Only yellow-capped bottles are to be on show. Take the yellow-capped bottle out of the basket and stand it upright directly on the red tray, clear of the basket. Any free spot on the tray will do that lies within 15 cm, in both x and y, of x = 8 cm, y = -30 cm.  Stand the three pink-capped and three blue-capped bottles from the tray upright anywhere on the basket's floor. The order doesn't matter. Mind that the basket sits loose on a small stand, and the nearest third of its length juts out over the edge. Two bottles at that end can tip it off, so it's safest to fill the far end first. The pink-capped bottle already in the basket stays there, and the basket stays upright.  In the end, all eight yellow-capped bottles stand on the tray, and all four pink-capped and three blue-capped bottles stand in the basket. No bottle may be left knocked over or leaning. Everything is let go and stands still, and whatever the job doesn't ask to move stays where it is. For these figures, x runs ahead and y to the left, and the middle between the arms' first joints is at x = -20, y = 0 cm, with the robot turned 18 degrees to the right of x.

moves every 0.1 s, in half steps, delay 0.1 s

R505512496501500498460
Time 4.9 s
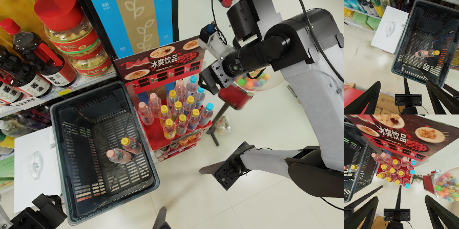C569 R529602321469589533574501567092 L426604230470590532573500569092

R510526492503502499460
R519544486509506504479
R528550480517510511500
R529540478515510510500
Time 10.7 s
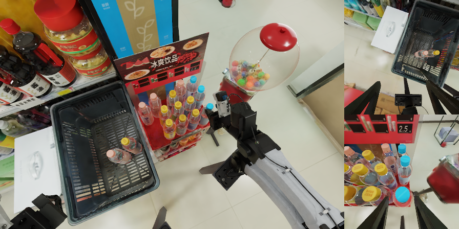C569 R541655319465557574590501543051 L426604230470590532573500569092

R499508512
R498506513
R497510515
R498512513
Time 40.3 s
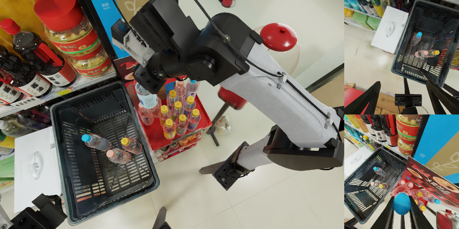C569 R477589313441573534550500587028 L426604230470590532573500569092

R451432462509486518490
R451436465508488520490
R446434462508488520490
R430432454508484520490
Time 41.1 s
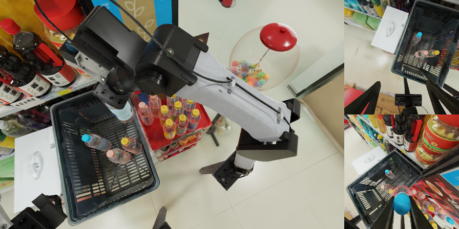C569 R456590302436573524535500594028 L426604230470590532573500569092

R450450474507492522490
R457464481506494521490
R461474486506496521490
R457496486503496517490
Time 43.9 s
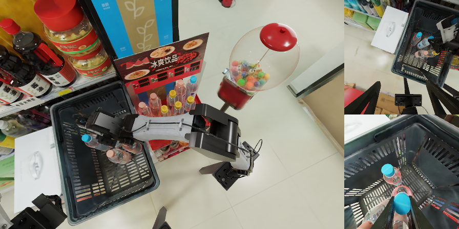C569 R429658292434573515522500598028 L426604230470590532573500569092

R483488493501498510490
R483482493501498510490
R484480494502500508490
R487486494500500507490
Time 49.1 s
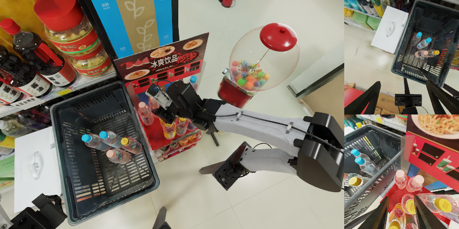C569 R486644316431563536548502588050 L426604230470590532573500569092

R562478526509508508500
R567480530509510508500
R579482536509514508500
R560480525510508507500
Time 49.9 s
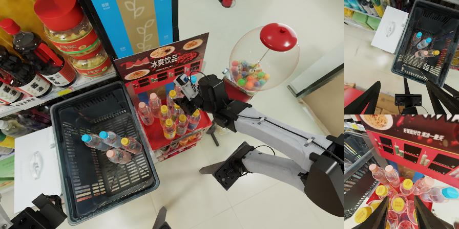C569 R508644328436558551564502577050 L426604230470590532573500569092

R557486526509512504500
R563490532509514504500
R576494538509520504500
R558492529508514503500
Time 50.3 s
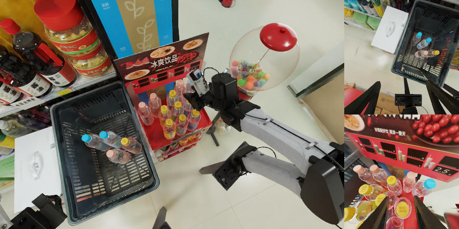C569 R518645334442555560573502569050 L426604230470590532573500569092

R547496531509512501500
R540500534509510501500
R540512534506512499500
R536516526501510498500
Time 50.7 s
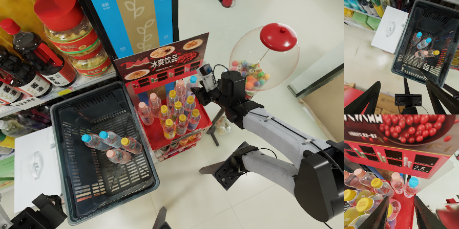C569 R526646341447552567579502561050 L426604230470590532573500569092

R529510522501508498500
R522502517503506499500
R513500513
R508500513
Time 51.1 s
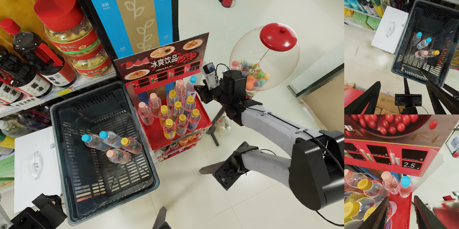C569 R530649344450552569582502557050 L426604230470590532573500569092

R506504513
R504502512
R503500514
R503496517
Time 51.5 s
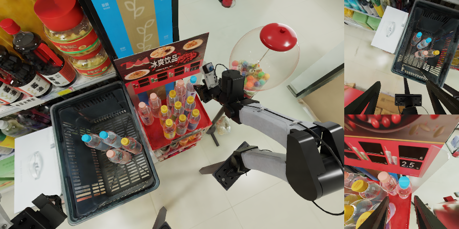C569 R529651346451553569582502557050 L426604230470590532573500569092

R504492512
R506486509
R504478508507500500500
R504478508507500500500
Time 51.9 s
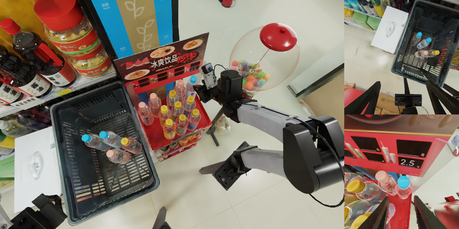C569 R529653347451554569582502557050 L426604230470590532573500569092

R504480508507500500500
R504480508507500500500
R506482506
R506484506
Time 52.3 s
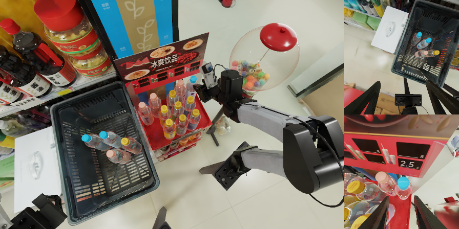C569 R529653347451553569582502557050 L426604230470590532573500569092

R506484506
R504484505
R505484503
R507484504
R507484504
R505484503
R505484503
R506484506
R505484503
R505484503
R507484504
R505484503
R505484503
R506482506
R505484503
R505484503
R506484506
R507484504
R498496513
R491508521504500498500
R487514527
R487506530
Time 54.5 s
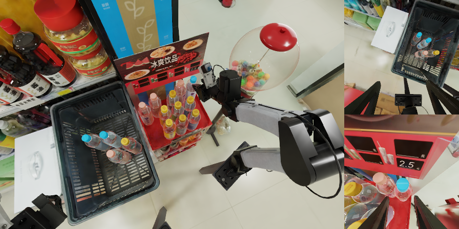C569 R529655349451553569582502557050 L426604230470590532573500569092

R487490534507500500500
R487478537511502502500
R490476534511502502500
R492474526509502501500
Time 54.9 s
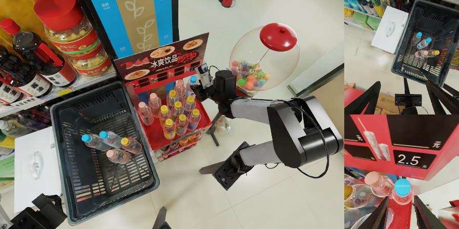C569 R527660351451554568582502557050 L426604230470590532573500569092

R492474526509502501500
R491474528509502501500
R488478528509500501500
R490478527509500501500
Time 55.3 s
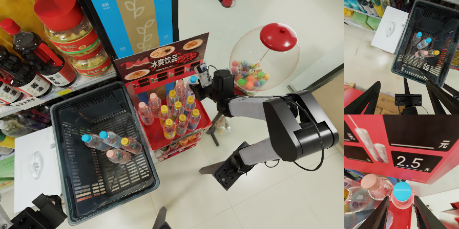C569 R526661353451554569582502557050 L426604230470590532573500569092

R492474523509500501500
R494470520509502501500
R494468520509502501500
R497468519509502501500
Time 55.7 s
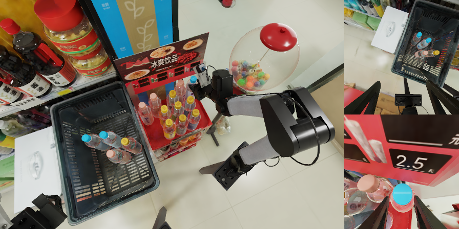C569 R525662354451554568582502557050 L426604230470590532573500569092

R497468519509502501500
R497470519509502501500
R497470519509500501500
R497470519507500500500
R497470519507500500500
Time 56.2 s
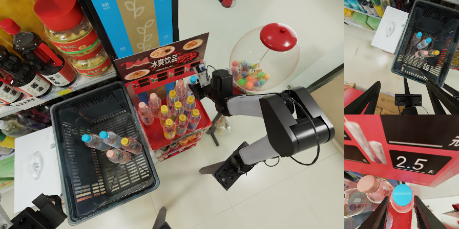C569 R525662354451554569582502557050 L426604230470590532573500569092

R498468518509502501500
R499472516507502500500
R498474513506500502500
R498474513506500502500
R498474513506500502500
R500474514507502500500
R500474514507502500500
R498474513507502500500
R498474513506500502500
R498474513506500502500
R498474513506500502500
R500474514507502500500
R500474514507502500500
R498474513507502500500
R498474513
R498474513506500502500
R497462519509500501500
R496450524512500501500
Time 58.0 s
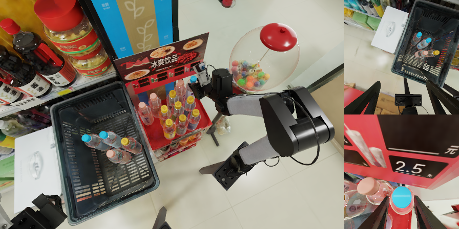C569 R525661355451553569582502557050 L426604230470590532573500569092

R498458521509502501500
R499470512507502500500
R501480506506500502500
R501484503504500501500
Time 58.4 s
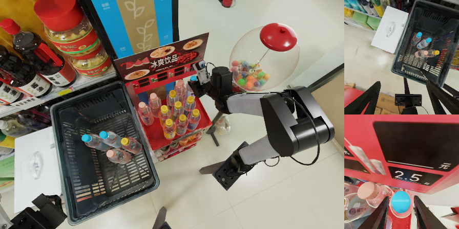C569 R525659356451552570582501557050 L426604230470590532573500569092

R502490501
R503488502
R503490499
R503492499
R503492499
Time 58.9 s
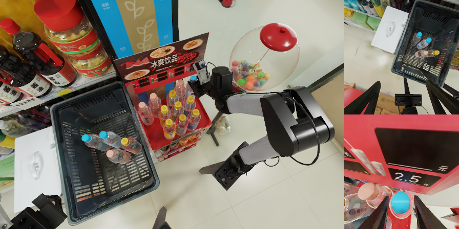C569 R525659356451552570582501557050 L426604230470590532573500569092

R503492499
R503492499
R503492499
R503492499
R503492499
R503492499
R503494499
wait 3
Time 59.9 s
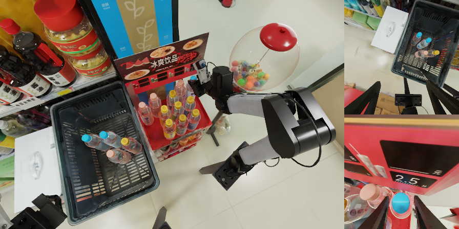C569 R525658357451551571582501557050 L426604230470590532573500569092

hold
R501502498498500499462
R501500498498500499462
R500502500498500499482
R500500500500500500485
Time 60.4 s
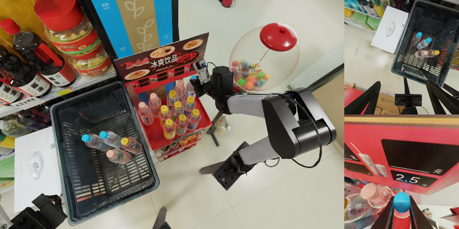C569 R525658356451551570582501557028 L426604230470590532573500569092

R500502500500500500485
R500502500500500500485
R494468508508500503490
R491436518517498507490
R499436502514500504490
R508436488511500505490
R513412477514500504490
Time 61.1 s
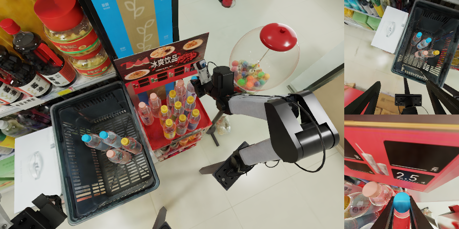C569 R525657354452553570583501556028 L426604230470590532573500569092

R514390476516500506490
R512352486522500507490
R509324497527500510490
R502350516528498509490
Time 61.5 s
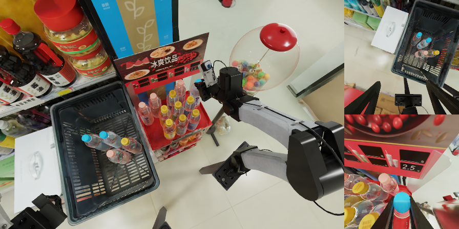C569 R529648346453556568583502556028 L426604230470590532573500569092

R497324527531498511490
R493356529527498510490
R497336519525498509490
R493314517523496508490
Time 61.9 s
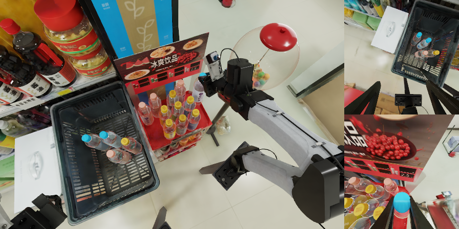C569 R531635345453555570584501555028 L426604230470590532573500569092

R492332516525496509490
R487358523533496512490
R490352515527496510490
R477338502519492508490
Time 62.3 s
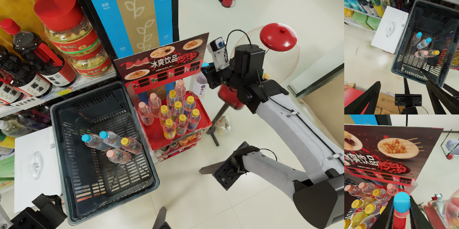C569 R531622345454554570584501555028 L426604230470590532573500569092

R476344508522492510490
R466328511527490510490
R440344489518482509490
R413342471516474508490
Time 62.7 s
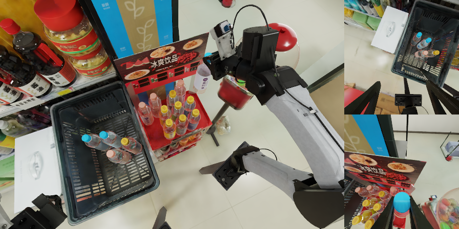C569 R529607344452554569583501556028 L426604230470590532573500569092

R430368482519480510490
R436392484520482513490
R434416480515482510490
R419424470511478509490
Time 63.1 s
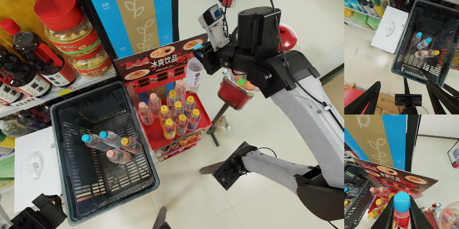C569 R518595340444552564575499566028 L426604230470590532573500569092

R435424479512482511490
R437420480514484514490
R432420476514484514490
R417422469513480513490
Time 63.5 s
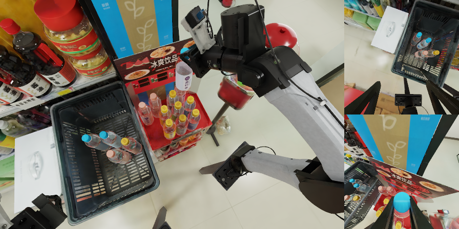C569 R508594335438553557567499574028 L426604230470590532573500569092

R436426477512484515490
R438428478512486515490
R430426475512486515490
R416422468513482516490
